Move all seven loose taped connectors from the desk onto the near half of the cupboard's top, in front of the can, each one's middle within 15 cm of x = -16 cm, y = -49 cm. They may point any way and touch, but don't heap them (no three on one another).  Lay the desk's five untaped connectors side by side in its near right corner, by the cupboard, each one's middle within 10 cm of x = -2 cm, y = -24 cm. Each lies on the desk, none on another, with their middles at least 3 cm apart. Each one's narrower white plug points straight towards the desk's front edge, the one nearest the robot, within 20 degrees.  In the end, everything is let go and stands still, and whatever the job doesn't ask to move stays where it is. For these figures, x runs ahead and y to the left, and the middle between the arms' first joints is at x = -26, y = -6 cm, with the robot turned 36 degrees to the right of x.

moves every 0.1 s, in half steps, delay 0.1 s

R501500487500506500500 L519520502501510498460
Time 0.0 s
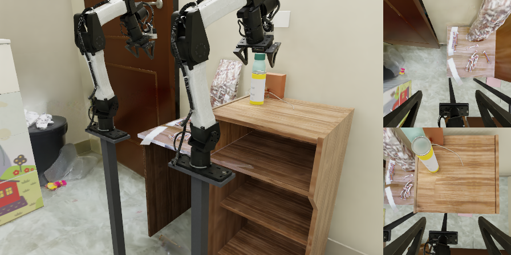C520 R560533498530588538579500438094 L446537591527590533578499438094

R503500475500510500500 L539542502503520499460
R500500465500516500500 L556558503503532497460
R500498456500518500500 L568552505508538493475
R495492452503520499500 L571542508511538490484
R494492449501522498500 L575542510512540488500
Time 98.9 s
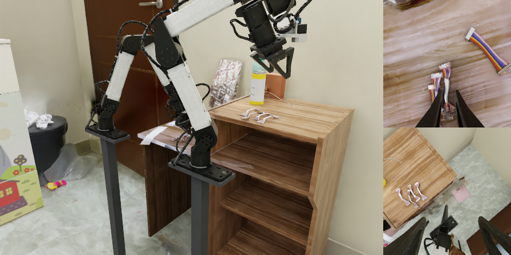C520 R563532450547588508518500402094 L501624565533592523556501417023

L498518499
L498516499
L498512499
L496510498
L496508498
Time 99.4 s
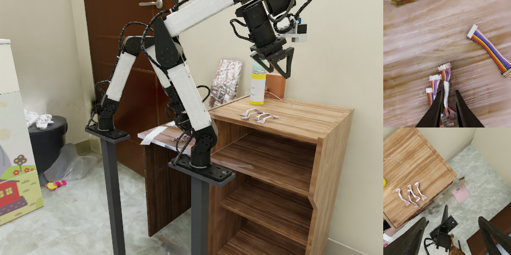C520 R563532450547588508518500402094 L501626565533592523556501417023

L496508498
L496508498
L496506498
L496506498
L496504498
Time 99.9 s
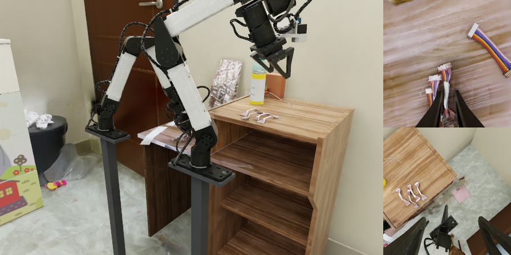C520 R563532450547588508518500402094 L501627565533591523556501417023

hold
hold
L501500498498500499495
L501500498498500499495
L501500498498500499492
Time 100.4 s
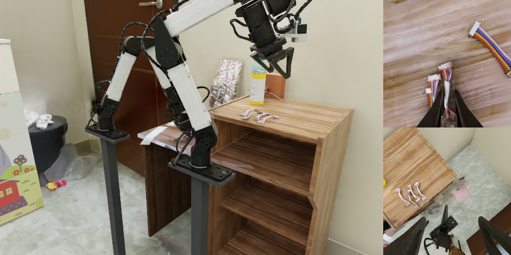C520 R563532450547588508518500402094 L500627565533592523556501417020

L502500496498500499492
L502500496498502499493
L502500496498502499495
L502500496498500499495
L502500496498500499495
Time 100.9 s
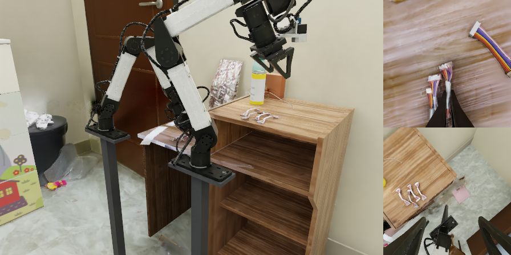C520 R563532450547588508518500402094 L500627565533591523556501417007

L501500498498500499495
L501500498500500500495
L501500498500500500495
L501500498500500500506
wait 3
L501472498
L501444498
L506420487498500499500
L514398480
L528390471499498493500
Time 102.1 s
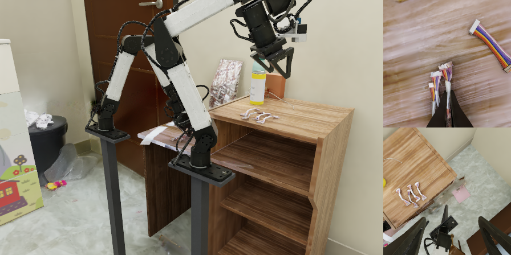C520 R563532450547588508518500402094 L499624565531592523556501417006

L534392458497496492500
L527400451495494496500
L522402451495492498500
L520400456495492498500
L519396458495490496500
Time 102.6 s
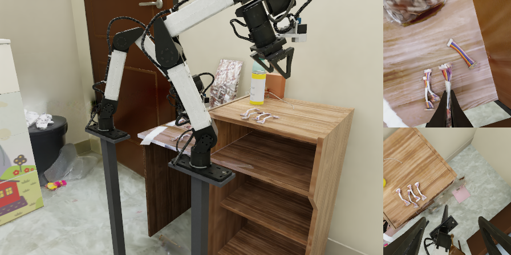C520 R563532450547588508518500402094 L505609557534592520555497417006

L517396457497490497500
L515394456498490495500
L515394456500490496500
L512394459500490496500
L513394462500488496500
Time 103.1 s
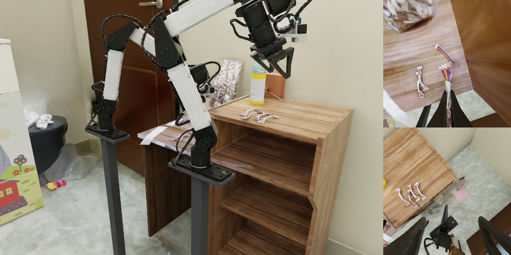C520 R563532450547588508518500402094 L511595548536592516556493418006

L513394462500488496500
L516394461502488496500
L517400457502488496500
L520412456502488496500
L520428456500488500500
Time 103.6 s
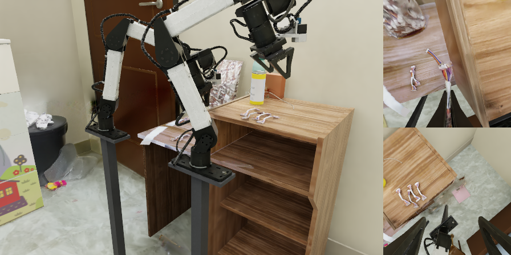C520 R563532450547588508518500402094 L518578538540590514558487419006

L524446456500488504500
L530456454500488504500
L535462452499488502500
L537466453499488502500
L543472454500488500500
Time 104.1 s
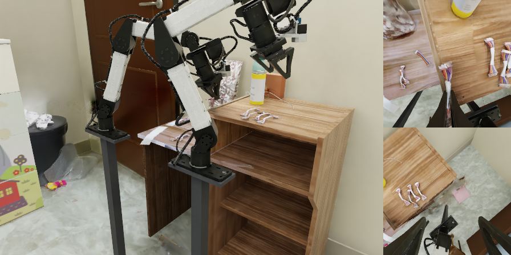C520 R563532450547588508518500402094 L528570527542590512559483421006

L547476455500490500500
L547482453501490498500
L547486453501490498500
L547488453501490498500
L546490457501490498500
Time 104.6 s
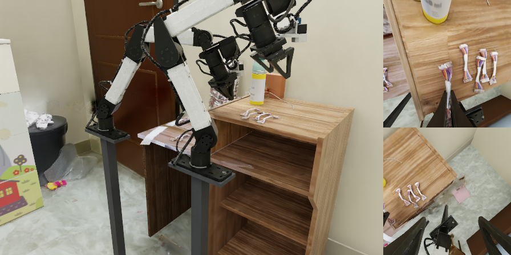C520 R563532450547588508518500402094 L541568516544589509560478423006

L526492472502490501500
L508510486503490503500
L496522494505492504500
L500526496505492502500
L500526496506494501500
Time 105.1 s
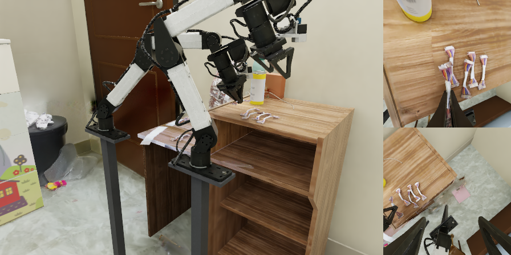C520 R563532450547588508518500402094 L547570511544589507561476425006

L504524495505494498500
L503522497506496496500
L505514498506496496500
L505500498505496494500
L507490499506496492500
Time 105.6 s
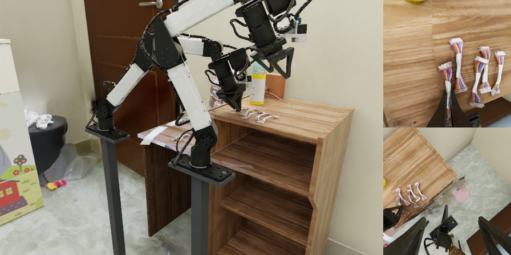C520 R563532450547588508518500402094 L547577510541591508563478425006

L504496500505496494500
L503494499505496494500
L503492499505496494500
L502492501505496494500
L499490502505496494500
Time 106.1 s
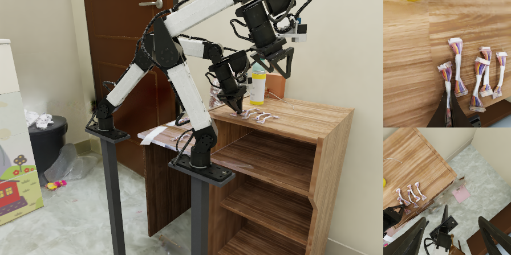C520 R563532450547588508518500402094 L548579510543590508562477425006

L495492502506496496500
L490492502505496498500
L490492502506496501500
L488492503506496501500
L488492503505496502500
